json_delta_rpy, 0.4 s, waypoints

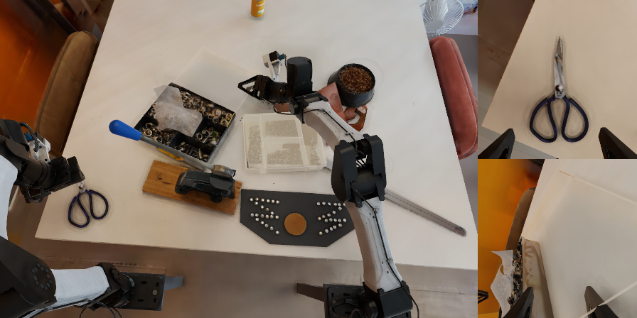R 596 25 56, 33 88 -35, 33 -45 -83, 52. L 244 476 92, 11 8 -99, 49 -87 -1, 85. Camera 58 25 779, 38 1 -93, 5 -100 1

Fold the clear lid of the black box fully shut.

{"right": {"position": {"x": -21.9, "y": 9.9, "z": 80.2}, "rotation": {"roll": -10.9, "pitch": -22.6, "yaw": 10.7}, "grip": 0.54}}
